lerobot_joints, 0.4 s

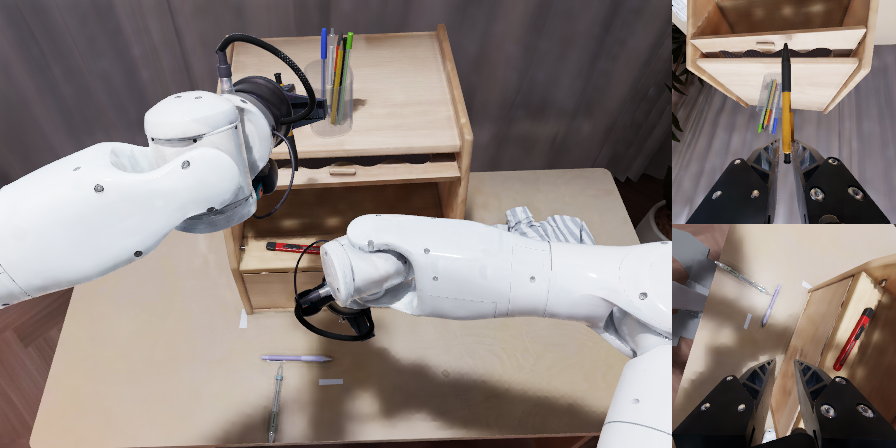R joints 6 -60 -10 -107 16 52 57, 416 7 207, 26 15 -96, 88 38 29, 21. L joints -43 -46 14 -110 28 -13 -61, 533 79 538, 88 -15 -46, 9 99 -15, 10. Camera 9 -3 983, 58 2 -81, 0 -100 -3
{"right_j1.pos": 6.0, "right_j2.pos": -60.0, "right_j3.pos": -10.0, "right_j4.pos": -107.5, "right_j5.pos": 16.5, "right_j6.pos": 51.8, "right_j7.pos": 56.8, "right_grip.pos": 24, "left_j1.pos": -42.8, "left_j2.pos": -45.6, "left_j3.pos": 13.8, "left_j4.pos": -110.3, "left_j5.pos": 27.7, "left_j6.pos": -12.9, "left_j7.pos": -61.0, "left_grip.pos": 11}

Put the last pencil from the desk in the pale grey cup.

{"right_j1.pos": -2.5, "right_j2.pos": -62.1, "right_j3.pos": -7.1, "right_j4.pos": -102.7, "right_j5.pos": 20.2, "right_j6.pos": 54.4, "right_j7.pos": 52.4, "right_grip.pos": 26, "left_j1.pos": -40.2, "left_j2.pos": -48.0, "left_j3.pos": 11.2, "left_j4.pos": -104.6, "left_j5.pos": 36.8, "left_j6.pos": -16.4, "left_j7.pos": -54.9, "left_grip.pos": 0}
